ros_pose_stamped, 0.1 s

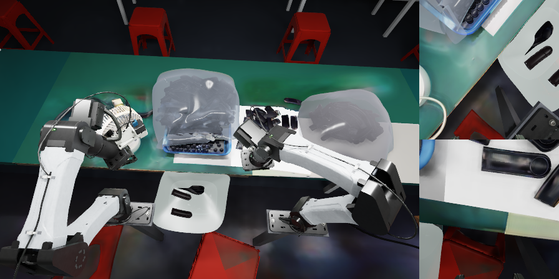R 176 -139 106, 19 3 -98, 15 -99 0, 36. L 137 260 212, 26 -31 -91, -75 -66 0, 41. Camera -154 9 842, 50 1 -87, 5 -100 2
right_pose: {position: {x: 0.1757, y: -0.1395, z: 0.1057}, orientation: {x: -0.993, y: -0.074, z: -0.097, w: 0.007}}
right_gripper: {position: 0.0363}
left_pose: {position: {x: 0.1368, y: 0.2598, z: 0.2117}, orientation: {x: 0.891, y: -0.405, z: 0.187, w: 0.087}}
left_gripper: {position: 0.0406}

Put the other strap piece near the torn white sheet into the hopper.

right_pose: {position: {x: 0.1914, y: -0.1788, z: 0.1068}, orientation: {x: -0.995, y: -0.001, z: -0.098, w: -0.005}}
right_gripper: {position: 0.0351}
left_pose: {position: {x: 0.1370, y: 0.2599, z: 0.2116}, orientation: {x: 0.891, y: -0.405, z: 0.187, w: 0.087}}
left_gripper: {position: 0.0412}
